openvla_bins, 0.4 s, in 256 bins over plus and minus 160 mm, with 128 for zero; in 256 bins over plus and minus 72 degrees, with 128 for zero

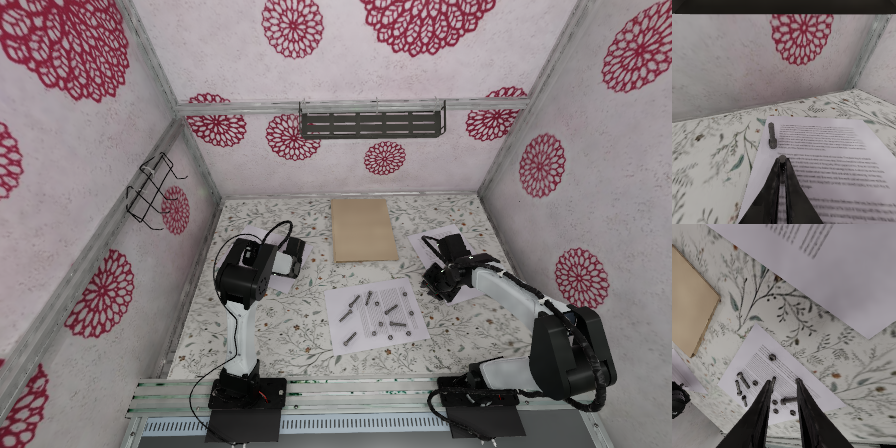R 282 200 869, -23 42 88, 69 71 -15, 27. L -305 131 977, -92 -9 39, 33 -74 59, 7. Camera 880, -1 -63 -77

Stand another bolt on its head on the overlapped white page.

77 149 144 104 131 134 77 128 129 129 128 129 128 0
